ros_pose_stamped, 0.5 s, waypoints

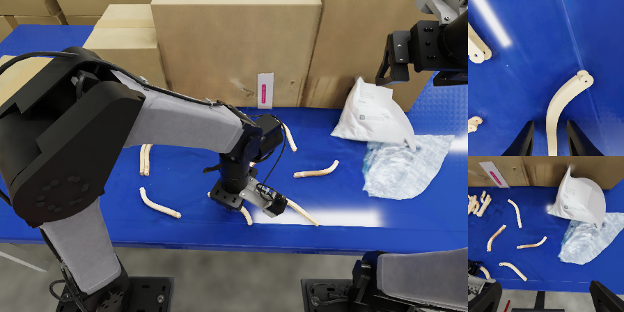R 273 -271 310, 46 3 -89, 1 -100 -3, 92. L 204 10 16, 0 1 -100, -90 44 1, 36. Camera -75 3 562, 60 1 -80, 1 -100 -1
right_pose: {position: {x: 0.2727, y: -0.2706, z: 0.3105}, orientation: {x: -0.971, y: 0.000, z: -0.238, w: 0.013}}
right_gripper: {position: 0.0920}
left_pose: {position: {x: 0.2038, y: 0.0102, z: 0.0160}, orientation: {x: -0.531, y: 0.847, z: 0.004, w: 0.002}}
left_gripper: {position: 0.0362}

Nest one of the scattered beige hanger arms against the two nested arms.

left_pose: {position: {x: 0.2029, y: 0.0102, z: 0.0282}, orientation: {x: -0.533, y: 0.846, z: 0.006, w: -0.002}}
left_gripper: {position: 0.0000}
